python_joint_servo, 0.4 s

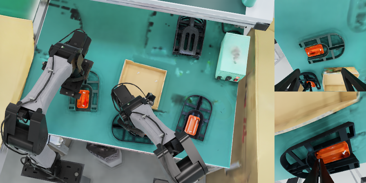R joints 44 98 59 -50 0 65, 200 -26 30, -1 1 -100, -35 -94 0, 3. L joints -9 97 77 -71 1 -91, 298 187 115, -2 0 -100, 99 -13 -2, 92. Camera -41 -86 1262, 29 6 -96, 19 -98 0
right.servo_j([0.773, 1.716, 1.029, -0.872, 0.003, 1.130])
right.gripper.move(0.003)
left.servo_j([-0.149, 1.686, 1.348, -1.233, 0.016, -1.592])
left.gripper.move(0.092)

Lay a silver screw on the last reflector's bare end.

right.servo_j([0.774, 1.704, 1.028, -0.888, 0.013, 1.141])
right.gripper.move(0.000)
